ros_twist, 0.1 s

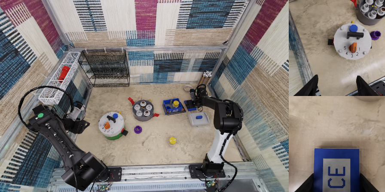R 479 -331 19, 50 7 -86, 15 -99 0, 68. L 217 396 262, 52 -24 -82, -42 -91 0, 65. Camera -113 60 882, 63 -1 -78, -3 -100 -1

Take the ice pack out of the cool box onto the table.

right_twist: {linear: {x: 0.000, y: 0.000, z: 0.000}, angular: {x: 0.00, y: 0.00, z: 0.00}}
right_gripper: {position: 0.058}
left_twist: {linear: {x: 0.000, y: 0.000, z: 0.000}, angular: {x: 0.00, y: 0.00, z: 0.00}}
left_gripper: {position: 0.066}
